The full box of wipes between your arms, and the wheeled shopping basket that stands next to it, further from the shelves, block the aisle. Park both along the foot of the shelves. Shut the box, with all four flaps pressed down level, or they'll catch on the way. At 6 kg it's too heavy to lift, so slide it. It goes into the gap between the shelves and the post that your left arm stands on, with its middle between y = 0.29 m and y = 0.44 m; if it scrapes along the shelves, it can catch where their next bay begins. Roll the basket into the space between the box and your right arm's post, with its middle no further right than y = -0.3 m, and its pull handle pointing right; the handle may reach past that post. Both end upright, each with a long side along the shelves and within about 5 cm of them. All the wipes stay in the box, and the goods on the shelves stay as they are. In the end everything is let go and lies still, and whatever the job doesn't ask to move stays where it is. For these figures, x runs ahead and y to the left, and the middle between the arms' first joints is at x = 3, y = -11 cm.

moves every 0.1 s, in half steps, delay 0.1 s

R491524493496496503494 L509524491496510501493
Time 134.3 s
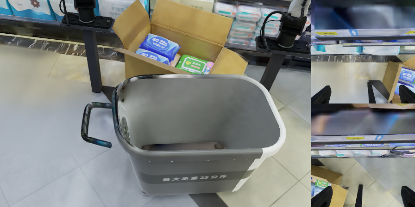C550 R657623562507588546599500484094 L436621593506587548599501485094

R481546485495492505494 L515546481494518501493
R474568478491490507490 L524566474492528501488
R468564475495486507493 L532562471498534498491
R464558479499484506490 L538556474499538496487
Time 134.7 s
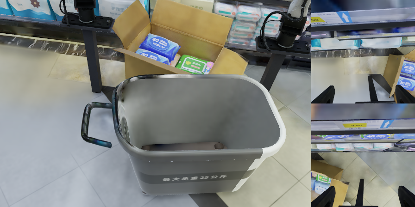C550 R655635559503592538599503485083 L437633589508592539598501478080

R463560482501482508493 L543556475501542496492
R461562484501480508490 L545558479499544496488
R461564484499480508493 L545562477499544494492
R461562486499480508490 L545562477499544494487
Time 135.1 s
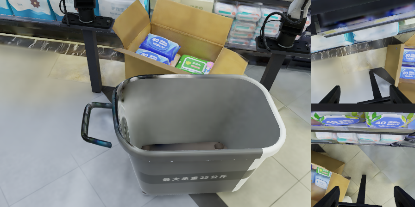C550 R650647554497594533599507491071 L441645584514594531592499461064

R461564486500480510493 L543562475499544492491
R461564484500480510490 L545562475499546492488
R461566482500480510493 L545562475499546492492
R461564482500480510490 L547562475499546492488
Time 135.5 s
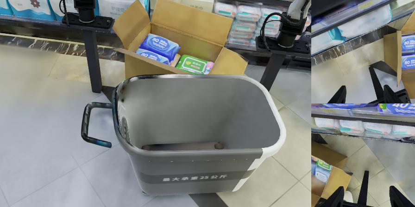C550 R645660550490596527599511498059 L446659579520596522583495445048

R461566482500480510493 L545562475497544492491
R461566484500480510490 L544562473497542492487
R461566484498480510493 L544564473496542490491
R461566484498480512489 L544568471495542491488
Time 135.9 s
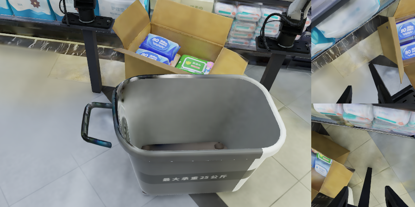C550 R641672546483596521599516505047 L451671574523596512571492430032

R461568484498482512492 L542570471493542491492
R461572482496482513490 L542572473491542491488
R458576480494480513493 L542572471491540491491
R458578480492480513490 L544572471491540491489
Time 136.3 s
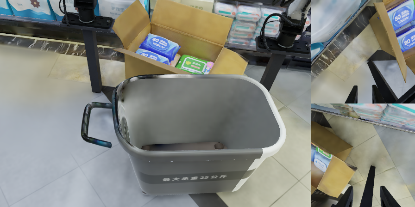C550 R636684542478596515597521511034 L455683569525597502556488418016

R460578480492482513493 L544572469490540489493
R461576482494482513490 L542570469490538489488
R461576482494482515493 L540568472490534489492
R461576482494482515490 L531542481495524491500
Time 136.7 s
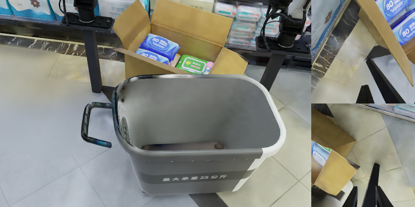C550 R631697538472596507595526517022 L459696564524597492540482410000

R460576480494482515493 L525518490496514490500
R458574480496482515491 L517500495498508490500
R458574480494482515494 L515496490496506490500
R461576482494482515494 L514496486495506491500
